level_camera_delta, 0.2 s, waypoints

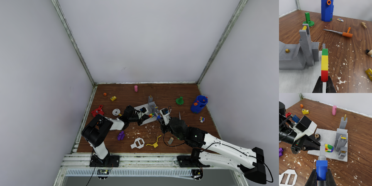R 126 684 338, -45 50 74, 87 4 50, 15. L 52 811 423, 90 35 26, 29 -4 -96, 8. Camera 910, -1 77 64, 100 2 0

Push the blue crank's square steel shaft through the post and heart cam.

R510525510504508506485 L520504515505497497492
